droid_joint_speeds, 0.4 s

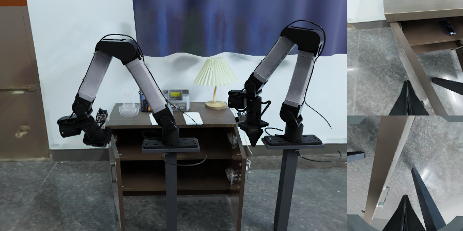R joints 54 82 24 -36 0 35, 81 -107 148, -4 -5 -100, 33 -94 3, 0. L joints 90 116 55 -39 40 103, 103 494 149, 63 -15 -76, -18 -98 5, 0. Camera -1026 257 691, 94 -4 -35, -4 -100 -1

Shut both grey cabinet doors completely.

[0.52, 0.26, 0.19, 0.31, 0.26, 0.49, 1.00, -0.12, -0.34, -0.58, 0.36, 0.02, -0.18, 1.00]
